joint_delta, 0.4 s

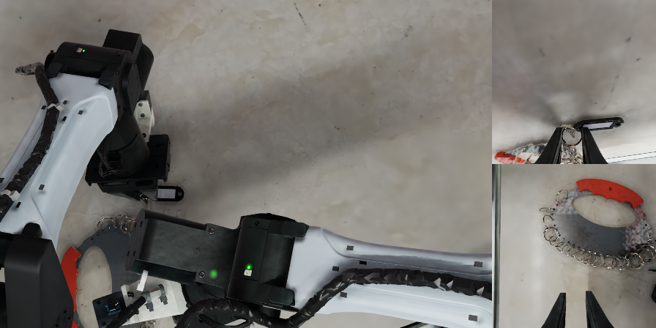R joints 59 106 74 -34 -13 -28, 182 86 86, 0 46 -89, 100 0 0, 20. L joints -28 138 112 -80 8 -10, 332 95 17, -33 1 -94, -28 -96 8, 20. Camera 142 7 773, 23 -7 -97, -32 -95 -1

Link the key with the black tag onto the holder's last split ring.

R500500500500501500501 L500455503480495513480
